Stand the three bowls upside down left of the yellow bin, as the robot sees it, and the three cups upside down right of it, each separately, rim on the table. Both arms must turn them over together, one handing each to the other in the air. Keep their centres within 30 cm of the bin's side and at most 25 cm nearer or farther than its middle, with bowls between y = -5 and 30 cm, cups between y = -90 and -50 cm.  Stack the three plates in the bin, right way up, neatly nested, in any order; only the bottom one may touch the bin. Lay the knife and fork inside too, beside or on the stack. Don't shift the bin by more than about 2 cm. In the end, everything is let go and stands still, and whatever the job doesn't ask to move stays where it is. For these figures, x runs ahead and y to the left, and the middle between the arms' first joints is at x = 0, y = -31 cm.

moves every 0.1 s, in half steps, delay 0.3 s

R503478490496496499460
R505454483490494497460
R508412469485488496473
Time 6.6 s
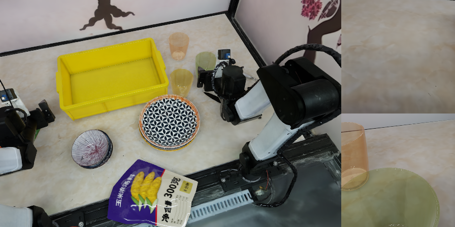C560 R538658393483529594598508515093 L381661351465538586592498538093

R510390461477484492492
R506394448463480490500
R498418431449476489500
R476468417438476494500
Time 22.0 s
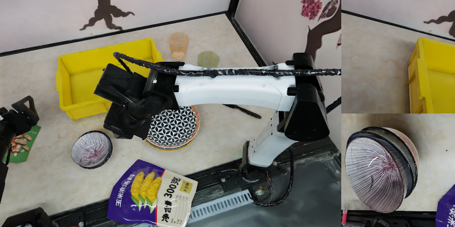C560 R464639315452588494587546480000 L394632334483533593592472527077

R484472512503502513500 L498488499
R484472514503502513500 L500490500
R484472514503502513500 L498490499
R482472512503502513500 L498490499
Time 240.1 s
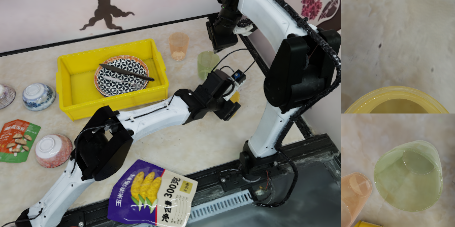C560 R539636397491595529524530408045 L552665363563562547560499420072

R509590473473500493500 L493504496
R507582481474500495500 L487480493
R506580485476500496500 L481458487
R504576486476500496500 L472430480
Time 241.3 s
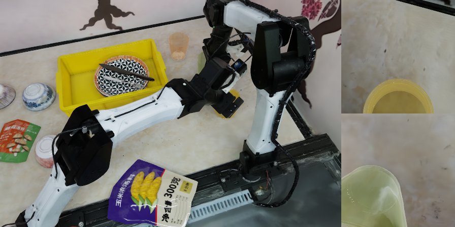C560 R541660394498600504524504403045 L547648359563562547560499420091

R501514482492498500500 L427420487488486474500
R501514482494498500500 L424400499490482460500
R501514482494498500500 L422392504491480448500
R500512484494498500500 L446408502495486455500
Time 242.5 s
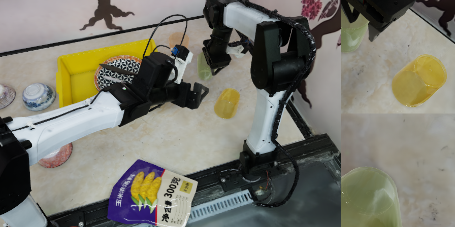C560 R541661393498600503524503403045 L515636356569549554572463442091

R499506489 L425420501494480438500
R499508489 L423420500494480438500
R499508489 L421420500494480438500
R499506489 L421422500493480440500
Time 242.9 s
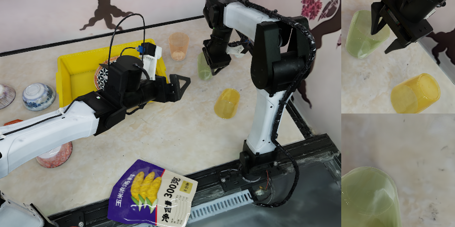C560 R541661393498600503524503403045 L502631356570536561568442456091

R499508489 L420424497493480440500
R499508489 L421428496493482442500
R499508489 L419432495493482442500
R499506489 L419434495494482443500
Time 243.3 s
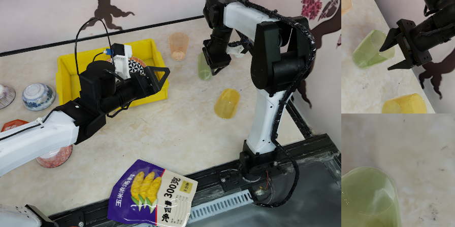C560 R541661393498600503524503403045 L489627358568524569558424470091

R499506489 L419436495494482443500
R499506489 L419438493494482445500
R499506489 L419438493494482445500
R499506489 L423442492495484449500
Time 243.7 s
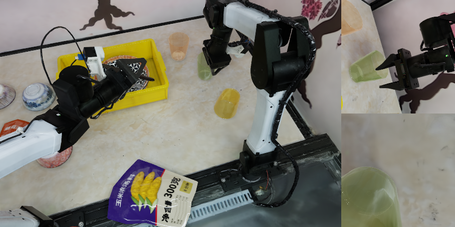C560 R541661393498600503524503403045 L476623358562514577541410483091

R498506491 L444450492499488458500
R498504493 L453456490499490465500
R499502496 L461462490500492469500
L457464491499492473500
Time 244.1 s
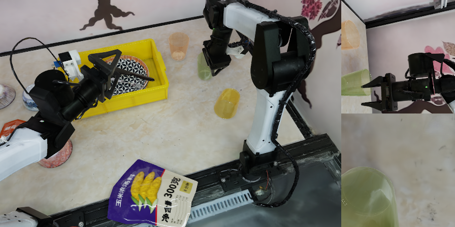C560 R541662393498600502524502403045 L464619359554506584521402493091

L461464492500492475500
L472468490503494480500
L476472489502496484500
L475476491502496486500
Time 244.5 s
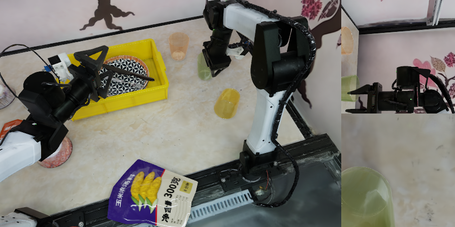C560 R541662392498600501524501403045 L459617359550502587508400498091

L471474492504494486500
L473474491504494486500
L476476489504496486500
L480478491503496488500
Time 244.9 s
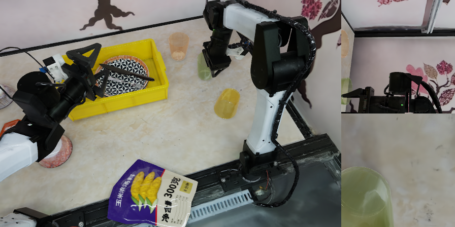C560 R541663392498600501524501403045 L456615359548501588502400500091

L484478490504498491500
L489478489506498493500
L490480489505498495500
L490480491507500496500
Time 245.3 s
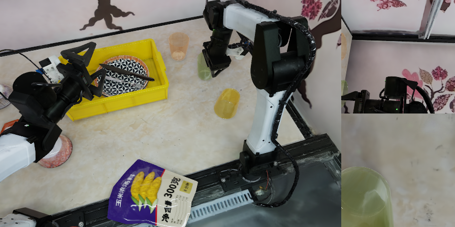C560 R541663392498600501524501403045 L454615359546500589498400501091

L490480491507500496500
L490480491507500498500
L490480489507500498500
L492480490507500498500
L492480490507500498500
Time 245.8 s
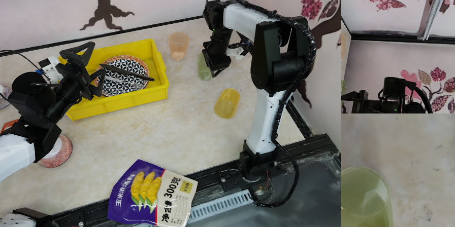C560 R541663392498600501524501403045 L453615359545500589496400502091

L492480490507500498500
L492480490507500498500
L492480490507500498500
L494482490507500498500
L495488495
L499494498
hold
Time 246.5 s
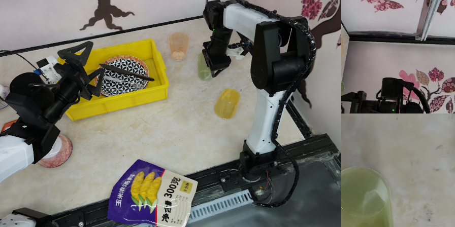C560 R541663392498600501524501403045 L452613358545498589496400500091

hold
hold
R500498500500500500460
R500498500500500500460
R499498502500500500476
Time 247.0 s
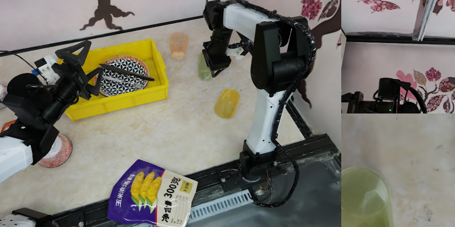C560 R541663392498600501524501403045 L452613358545497589496400499091

R499498502500500500495
hold
hold
hold
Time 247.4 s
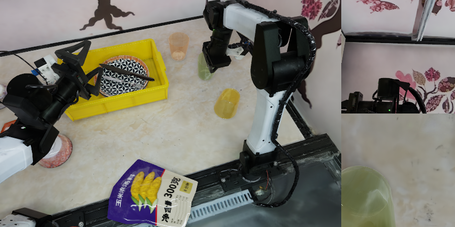C560 R541663392498600501524501403004 L452612358544497589495400498091

hold
hold
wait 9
R503476497508500502496
R503452495515500504496
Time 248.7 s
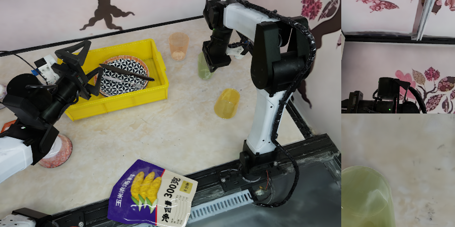C560 R541662392498600501524502403004 L452612358545496589495400498091

R507408489527500507496
R510374484537500508496
R514356477543500511496
R515358475543500511496
R502386469539494517496
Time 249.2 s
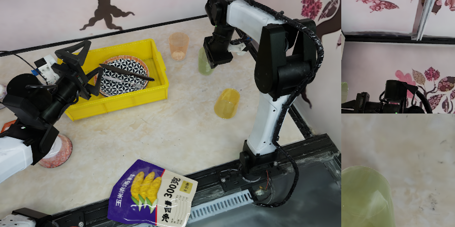C560 R541654392496599509524510404004 L452612358545496589495400498091

R486408467538488520496
R464442464537482526496
R447466465536476530496
R435480472536472534496
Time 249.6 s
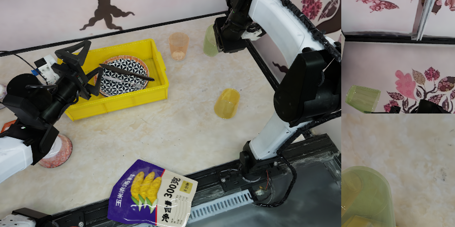C560 R542631388489594532523533409004 L452612358545496589495400498091

R423480480540468537496
R418476482543464540496
R415472484545464541496
R415466484545462541496
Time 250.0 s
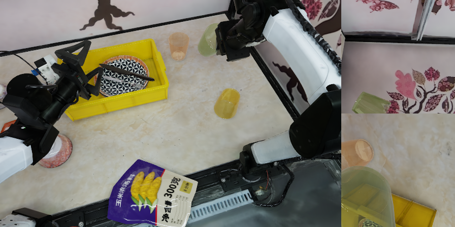C560 R537627379473587541525548416004 L452612358545496589495400498091

R413462483545460541496
R416460482545460541496
R417460478547458541496
R416458474547458541496
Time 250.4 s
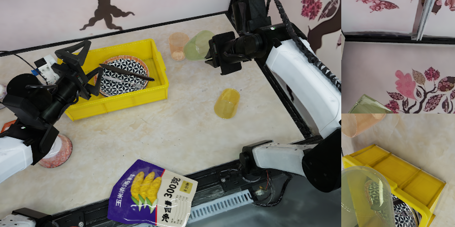C560 R528627372453575547528563427004 L452612358545496589495400498091

R416454474547458541496
R416450472547456541496
R419448470547456541496
R422446467547456541496
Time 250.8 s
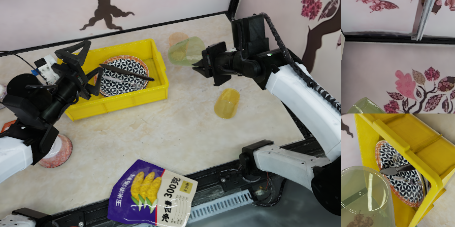C560 R518628366434559546528576441004 L452612358545496589495400498091

R423444463549456542496
R424442459548456544496
R426440458548454544496
R429440456549454542496
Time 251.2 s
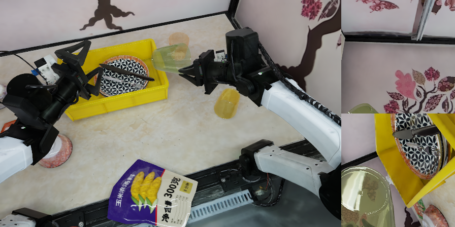C560 R507627361418543538526587457004 L452612358545496589495400498091

R435444458546458539496
R450446464541466534496
R460448465537470533496
R467450469534474530496
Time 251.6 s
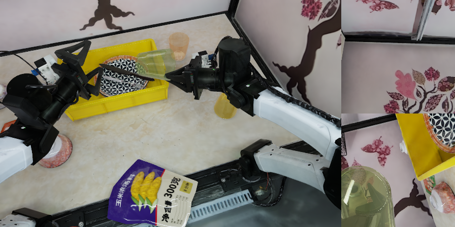C560 R497626355406526524519595474004 L452612358545496589495400498091

R469460467530476527496
R475464471527480524496
R482468475523484521496
R486470476522486520496
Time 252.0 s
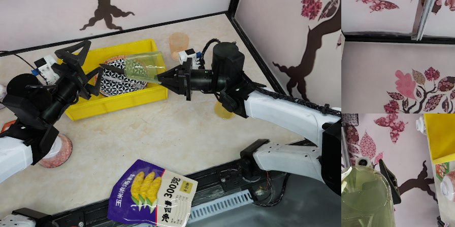C560 R490623352402514513512598486004 L452612358545496589495400498091

R486472476522486518496
R484476475520484518496
R484478475520484518496
R490478477519488515496
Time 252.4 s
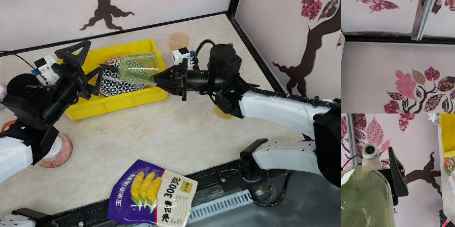C560 R487621349401508507508599493004 L452612358545496589495400498091

R495476480517492515496
R500478484513494512496
R500482485511496511496
R500484485510496509496
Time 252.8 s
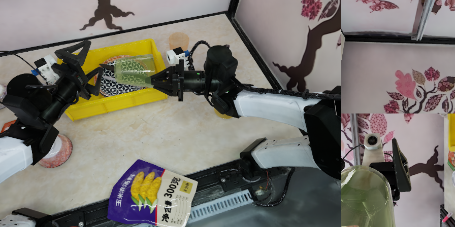C560 R484621348400505502505600496004 L452612358545496589495400498091

R502486486510496509496
R501486488510496509496
R501486488510496509496
R501486488510498509496
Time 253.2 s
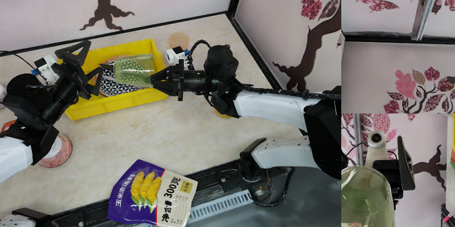C560 R484620348400504501504600498004 L452612358545496589495400498091

R501486488510498509496
R501486488510498509496
R501486488510498509496
R501486488510496509496
R501486488510496509496
R501486488510496509496
R501486488510498509496
R501486488510498509496
R501486490510498509496
R501486488510498509496
R501486488510498509496
R501486488510498509496
R501486488510496509496
R501486488510496509496
R501484490510498509496
R501486490508498508496
R500486492508498508496
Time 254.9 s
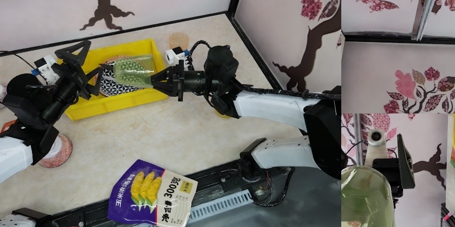C560 R484620347400503501503600498004 L452612358545496589495400498091

R500486492508498508496
R500486492508498508496
R500486492509498506496
R500488492509498506496
